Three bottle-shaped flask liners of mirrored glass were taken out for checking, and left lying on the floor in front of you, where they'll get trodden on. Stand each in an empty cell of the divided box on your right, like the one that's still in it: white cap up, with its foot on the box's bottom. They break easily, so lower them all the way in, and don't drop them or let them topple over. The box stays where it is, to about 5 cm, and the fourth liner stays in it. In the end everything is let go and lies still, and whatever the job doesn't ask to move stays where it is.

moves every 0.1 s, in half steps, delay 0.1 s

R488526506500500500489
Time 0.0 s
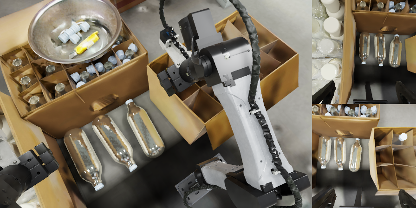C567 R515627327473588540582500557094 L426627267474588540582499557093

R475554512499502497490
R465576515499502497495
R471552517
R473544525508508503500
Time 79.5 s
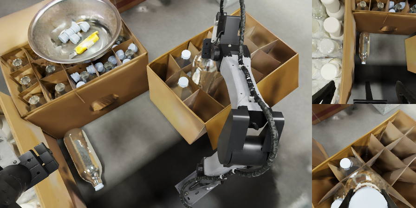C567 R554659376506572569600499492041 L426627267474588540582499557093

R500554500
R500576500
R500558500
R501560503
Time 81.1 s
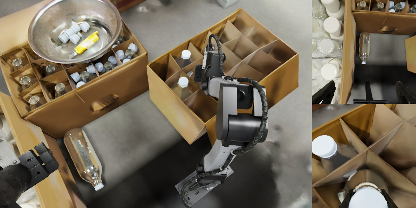C567 R554694376506570571600499492041 L426627267474588540582499557093

R501534496
R501534496
R500536493
R500538493
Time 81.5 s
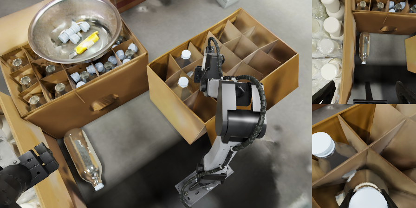C567 R554697376506570572600499492041 L426627267474588540582499557093

R500538490
R500534490
R500528490
R500522493
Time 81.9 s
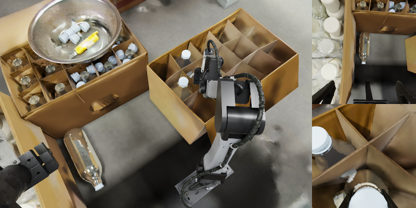C567 R554700376506570571600499492041 L426627267474588540582499557093

R500522493
R500522493
R500522493
R500522493
R500522493
R500522493
R500520493
R501520488
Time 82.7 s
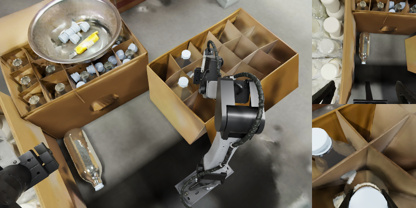C567 R554700377506568573600499492041 L426627267474588540582499557093

R499520487493500500490
R500520486493500500490
R500520486491500499490
R500520486491500499490
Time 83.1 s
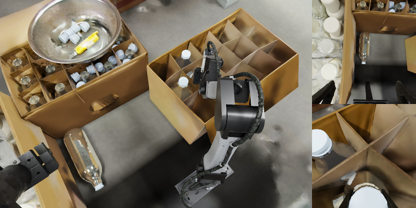C567 R554700377506567574600500492041 L426627267474588540582499557093

R500520486491500499490
R500520486491500499490
R499520484491500499490
R499520484490500500490
R499520484490500500490
R499522484490500500490
R500520486490500500490
R500520486490500500534
R500520486491500499534
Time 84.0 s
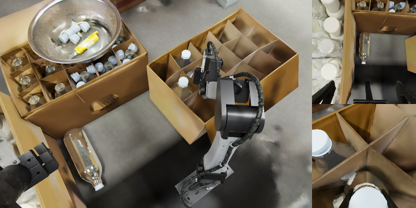C567 R554699377506567574600500492046 L426627267474588540582499557093

R499526480487500501522
R498542467478500500500
R497550462473500501500
R497554459472500502500
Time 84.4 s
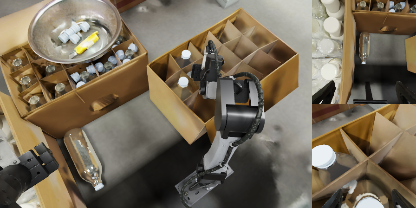C567 R554696380507560579600500492073 L426627267474588540582499557093

R497554459470500501500
R498518457470500501500
R498482457470500501500
R497446459470500501500
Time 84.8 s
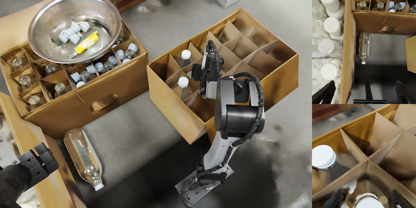C567 R554695380507561579600500492073 L426627267474588540582499557093

R499422460473500501500
R498428454470500501500
R495450443463500501500
R496502439457500502500
